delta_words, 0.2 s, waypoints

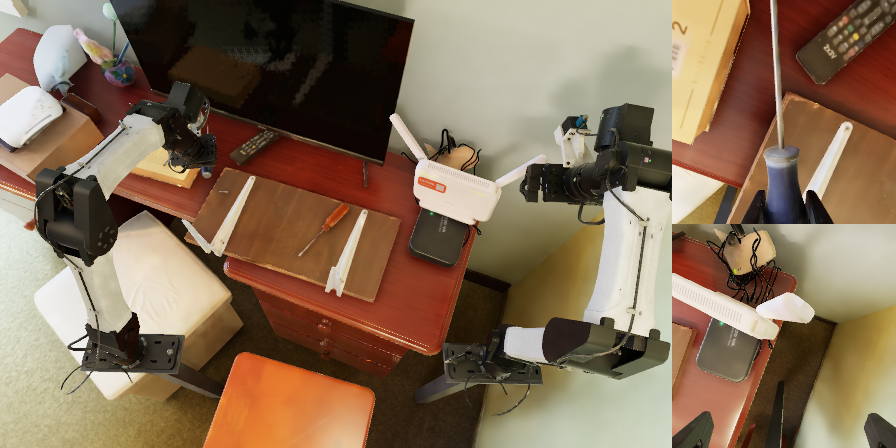R 415 655 424, 0 89 45, 100 2 -4, 95. L -306 833 609, 9 96 28, 99 -12 10, 26. Camera 962, 1 88 47, 100 -1 0

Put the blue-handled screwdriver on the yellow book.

R right 0 L left 55 down 1 away 47 tipnear 1 ccw 27 tipright 2 close 26
